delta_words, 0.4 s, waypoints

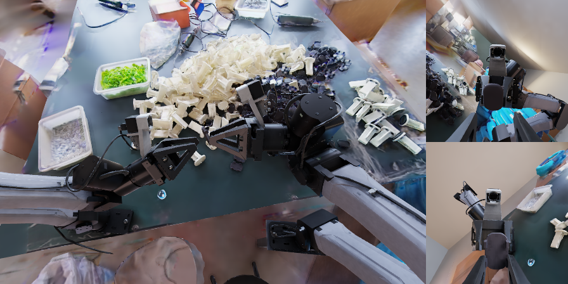R -11 344 203, -100 -1 2, 1 64 77, 27. L -64 352 190, 89 -32 33, 4 -67 -74, 43. Camera 628, -4 87 49, 100 5 0

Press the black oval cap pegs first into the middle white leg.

R left 8 down 4 near 6 tipnear 1 ccw 2 close 4 L down 1 tipaway 0 close 1
